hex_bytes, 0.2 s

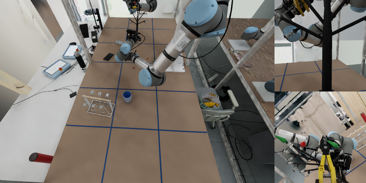R -23 465 1269, 5 27 -96, -76 63 14, 30. L -8 638 1091, 29 17 94, 95 0 -30, 16. Camera 1006, 0 82 57, 100 0 0

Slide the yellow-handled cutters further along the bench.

7FC7F8801800800800FF4800800800800800800FFF
